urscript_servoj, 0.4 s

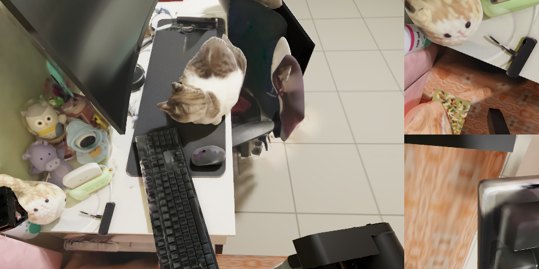R joints 90 98 52 -43 13 -6, 35 43 17, 21 1 -98, 97 10 21, 2. L joints 34 75 79 -85 5 24, 200 351 228, 19 4 -98, 18 -98 0, 36. Camera 13 -4 695, 54 -5 -84, -17 -98 -5
servoj([1.5750, 1.7152, 0.9017, -0.7478, 0.2203, -0.1063]) # right
rq_move(250) # right
servoj([0.6003, 1.3024, 1.3851, -1.4749, 0.0809, 0.4105]) # left
rq_move(158) # left

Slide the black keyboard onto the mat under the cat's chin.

servoj([1.4605, 1.7306, 0.9508, -0.7429, 0.2486, -0.2319]) # right
rq_move(248) # right
rq_move(157) # left
